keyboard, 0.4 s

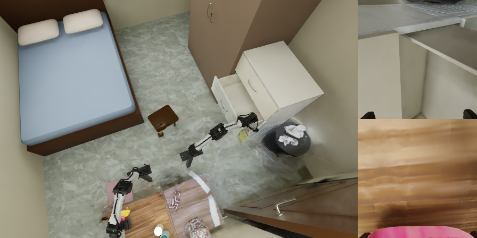R -408 1563 -185, 0 100 -4, -96 -1 -27, 85. L 690 1560 663, 69 64 34, -58 77 -27, 77. Camera 1778, 0 92 40, 100 0 0

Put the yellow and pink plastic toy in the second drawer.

R> d24 r47 w16 k5 e5 l2 x40 L> a14 r33 s111 i1 e10 x1
